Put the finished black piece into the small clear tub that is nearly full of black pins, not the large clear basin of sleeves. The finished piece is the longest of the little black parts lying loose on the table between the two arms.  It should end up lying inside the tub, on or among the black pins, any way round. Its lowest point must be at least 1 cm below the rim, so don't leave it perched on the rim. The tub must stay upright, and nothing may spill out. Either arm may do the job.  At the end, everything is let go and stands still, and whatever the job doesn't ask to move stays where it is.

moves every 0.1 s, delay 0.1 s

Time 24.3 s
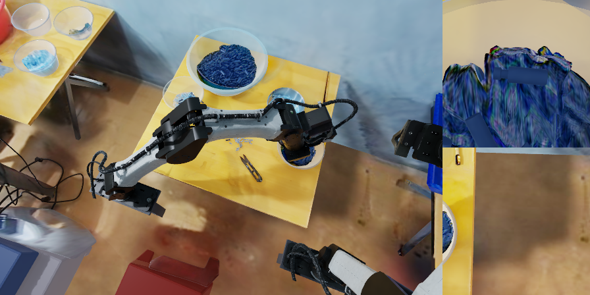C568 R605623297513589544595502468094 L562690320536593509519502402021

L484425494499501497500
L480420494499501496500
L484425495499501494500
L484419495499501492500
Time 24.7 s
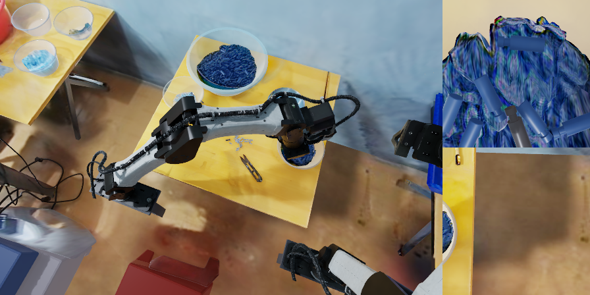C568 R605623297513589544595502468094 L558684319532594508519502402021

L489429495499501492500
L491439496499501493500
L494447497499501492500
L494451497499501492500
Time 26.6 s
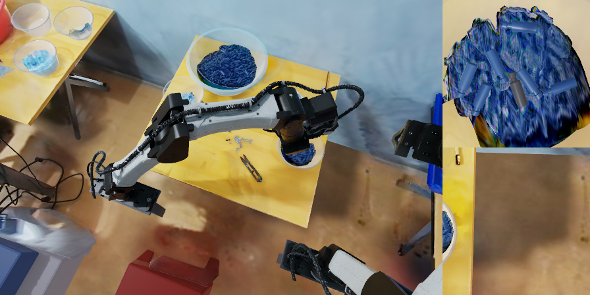C568 R605623297513589544595502468094 L555675319532594508519502402021

L499462498499501492500
L499462498500501492500
L499462498500501492500
L499465499500501493500
L499470499500501494500
L499474499499501495500
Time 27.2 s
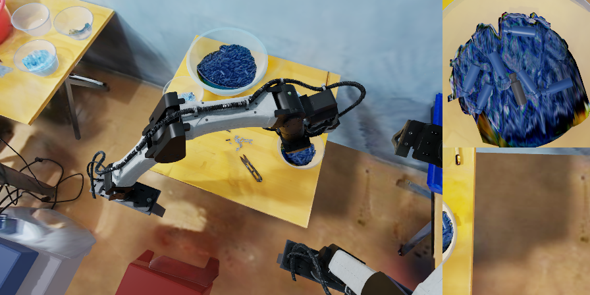C568 R605623297513589544595502468094 L555672319534594509520502402021

L499474499499501495500
L499474498499501495500
L499474499499501494500
L499474499499501494500
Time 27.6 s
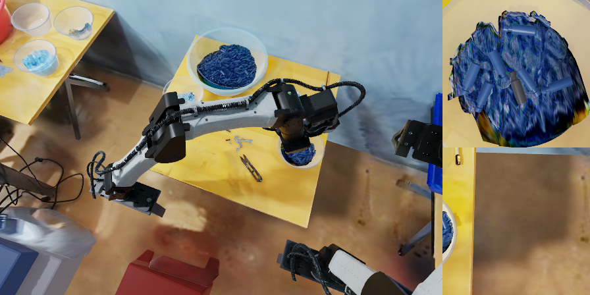C568 R605623297513589544595502468094 L555672319534594509520502402021

L500474499499501494500
L500474498499501494500
L500474498499501494500
L500474498499501494500
L500474498499501494500
L500500500500500500500
L500500500
L500504500
L500504500
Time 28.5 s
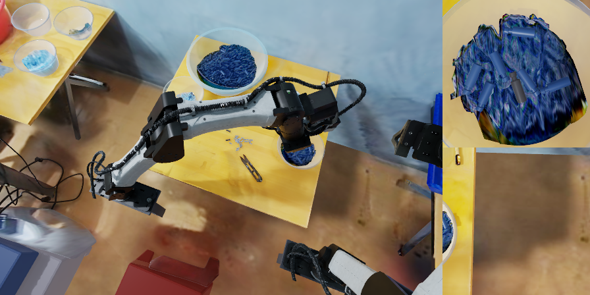C568 R605623297513589544595502468094 L555670319535593509520502402021

L500504500
L500503500
L500504500
L500503500
L500504500
L500504500
L500504500
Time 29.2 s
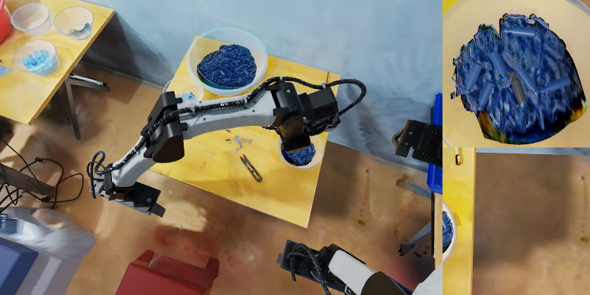C568 R605623297513589544595502468094 L555670319535593509520502402021

L500504500
L500504500
L500504500
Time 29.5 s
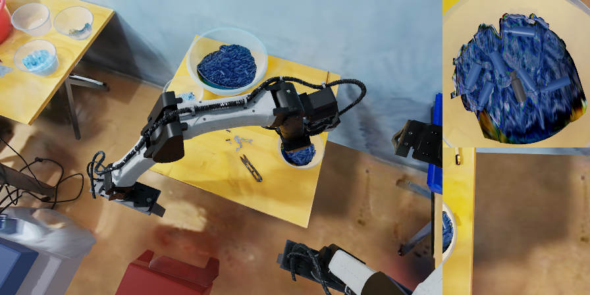C568 R605623297513589544595502468094 L555670319535593509520502402021

done
